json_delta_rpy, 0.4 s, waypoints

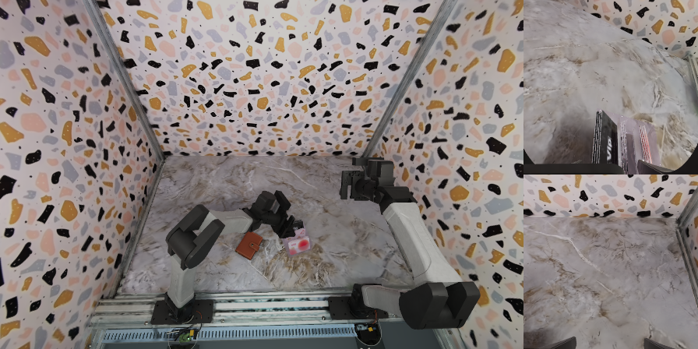R 335 -305 233, 75 -1 -66, 0 -100 1, 73. L 277 -87 59, 10 -87 -48, -90 -29 32, 62. Camera -133 61 883, 66 -4 -75, -3 -100 3

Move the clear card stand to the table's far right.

{"right": {"position": {"x": 0.0, "y": 0.0, "z": -0.1}}, "left": {"position": {"x": 0.0, "y": -2.4, "z": 1.2}, "rotation": {"roll": -0.3, "pitch": -0.1, "yaw": 0.2}}}
